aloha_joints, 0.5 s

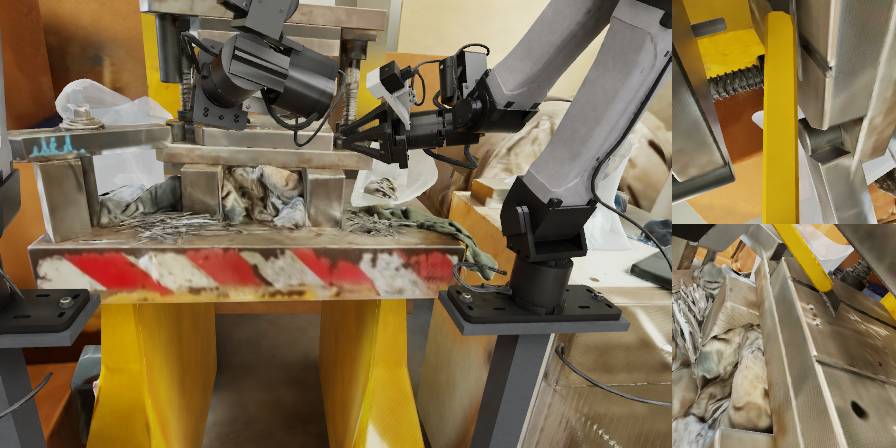R joints 10 70 22 25 -59 -53, 251 -111 155, 30 94 -19, 84 -16 52, 22. L joints -75 97 73 -83 -71 -7, 227 101 203, 89 35 -31, -35 8 -93, 14. Camera -417 6 274, 92 -14 -37, -13 -99 6
[-1.304, 1.696, 1.271, -1.442, -1.231, -0.117, 0.15, 0.179, 1.223, 0.378, 0.440, -1.037, -0.931, 0.24]

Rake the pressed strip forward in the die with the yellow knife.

[-1.304, 1.696, 1.271, -1.456, -1.233, -0.117, 0.00, 0.179, 1.223, 0.378, 0.440, -1.037, -0.931, 0.23]
